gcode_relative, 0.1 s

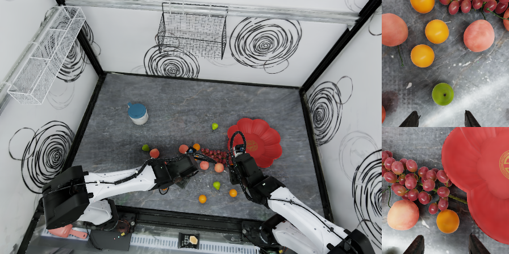R 234 -180 71, 55 14 -82, 26 -97 1, 44. L 193 41 71, 36 -21 -91, -51 -86 0, 47. Camera -38 4 896, 48 3 -88, 9 -100 2

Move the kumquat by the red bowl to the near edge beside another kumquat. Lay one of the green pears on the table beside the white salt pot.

T1 G91 G1 X0.4 Y0.4 Z0.4 A0.2 B-0.1 C0.2 S42.8
T2 G91 G1 X0.0 Y0.0 Z0.0 A0.0 B0.0 C0.0 S48.4
